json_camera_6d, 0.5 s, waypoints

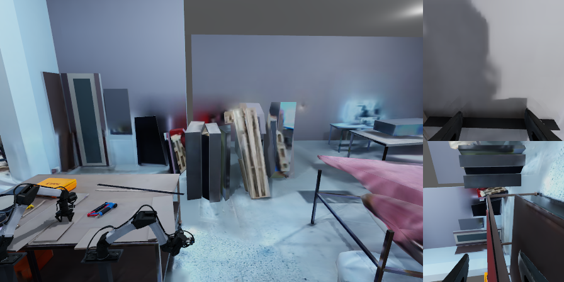R -233 698 1475, 3 -14 99, -3 99 14, 54. L -1198 656 1600, -3 98 21, 100 2 6, 70. Camera 1041, 0 -97 -24
{"right": {"position": [-0.233, 0.698, 1.475], "rotation": [0.999, 0.037, -0.027, -0.032, 0.990, 0.137], "gripper": 0.054}, "left": {"position": [-1.198, 0.656, 1.600], "rotation": [-0.054, -0.210, 0.976, 0.998, 0.018, 0.059], "gripper": 0.070}}

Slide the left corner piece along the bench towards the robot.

{"right": {"position": [-0.233, 0.698, 1.475], "rotation": [0.999, 0.037, -0.027, -0.033, 0.990, 0.137], "gripper": 0.053}, "left": {"position": [-1.181, 0.667, 1.548], "rotation": [-0.078, -0.184, 0.980, 0.997, -0.009, 0.078], "gripper": 0.070}}
